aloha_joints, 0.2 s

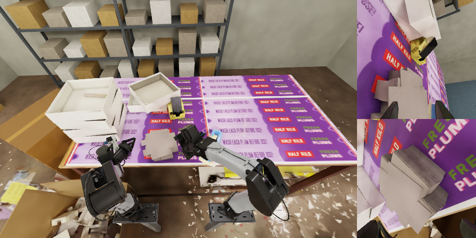R joints 38 82 54 -22 -1 89, 300 8 143, 50 41 -77, -59 -49 -64, 92. L joints 33 82 18 42 54 -51, 331 280 134, 90 -39 -22, 5 -40 91, 43. Camera -125 6 860, 65 2 -76, 0 -100 -2
[0.569, 1.434, 0.320, 0.735, 0.947, -0.898, 0.47, 0.665, 1.433, 0.938, -0.380, -0.016, 1.551, 1.00]

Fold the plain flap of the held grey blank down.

[0.596, 1.512, 0.263, 0.841, 1.004, -0.865, 0.47, 0.665, 1.433, 0.938, -0.380, -0.016, 1.551, 1.00]
